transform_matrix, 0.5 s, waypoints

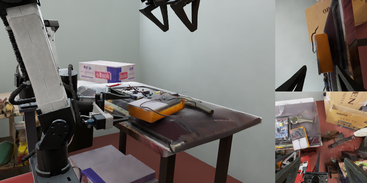R 280 -352 307, 49 1 -87, 2 -100 0, 94. L 233 -174 74, 93 -35 -8, -4 13 -99, 66. Camera -66 -819 296, 45 86 -24, 88 -47 0
right matrix: 0.873 0.019 0.488 0.280 0.018 -1.000 0.006 -0.352 0.488 0.003 -0.873 0.307; gripper: 0.094
left matrix: -0.358 -0.041 0.933 0.233 -0.928 0.126 -0.351 -0.174 -0.103 -0.991 -0.083 0.074; gripper: 0.066

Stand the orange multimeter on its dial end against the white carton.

left matrix: -0.374 -0.031 0.927 0.235 -0.924 0.104 -0.369 -0.189 -0.085 -0.994 -0.068 0.066
